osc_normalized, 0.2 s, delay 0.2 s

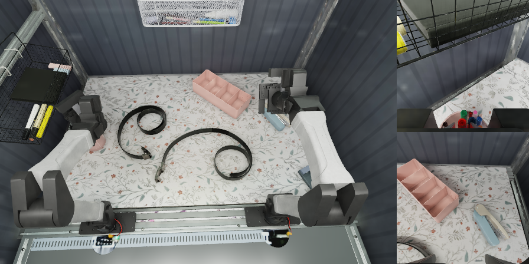R 338 -311 221, 74 -2 -67, -1 -100 1, 73. L 346 419 154, 53 76 -38, 81 -59 -5, 22. Camera -155 -23 860, 53 -2 -85, -4 -100 0

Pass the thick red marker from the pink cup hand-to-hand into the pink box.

[0.000, 0.000, 0.000, 0.000, 0.000, 0.000, -0.96, 0.012, 0.016, -0.001, 0.001, 0.005, 0.002, 0.41]
